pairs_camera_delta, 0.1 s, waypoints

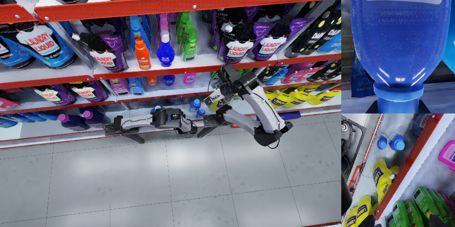R 255 -110 833, -9 2 100, -55 -83 -3, 65. L 33 -21 1124, -23 -72 66, -97 19 -13, 41. Camera 1288, 0 -29 -96

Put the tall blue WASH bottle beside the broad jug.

R: position x=+0 y=+0 z=+0 rotation rx=+0.2 ry=+0.5 rz=-0.2 grip=-1 | L: position x=+11 y=-10 z=-11 rotation rx=+1.1 ry=+3.9 rz=-0.4 grip=-41
